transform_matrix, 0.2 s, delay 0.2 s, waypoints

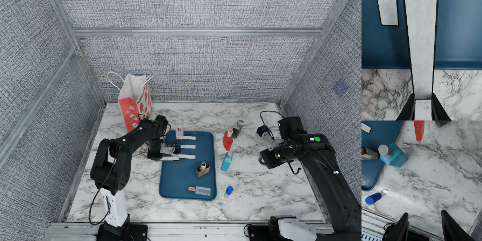R 238 -269 214, 31 14 -94, 42 -91 1, 44. L 322 186 60, -2 1 -100, -100 0 2, 23. Camera -119 58 896, 63 1 -78, 1 -100 -1
right matrix: 0.854 0.420 0.308 0.238 0.397 -0.908 0.136 -0.269 0.337 0.006 -0.942 0.214; gripper: 0.044
left matrix: -0.002 -1.000 -0.025 0.322 -1.000 0.002 0.011 0.186 -0.011 0.025 -1.000 0.060; gripper: 0.023

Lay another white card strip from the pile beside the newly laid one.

right matrix: 0.852 0.421 0.310 0.238 0.397 -0.907 0.139 -0.268 0.340 0.005 -0.940 0.215
left matrix: 0.039 -0.999 0.015 0.322 -0.999 -0.039 -0.001 0.150 0.002 -0.015 -1.000 0.061; gripper: 0.019
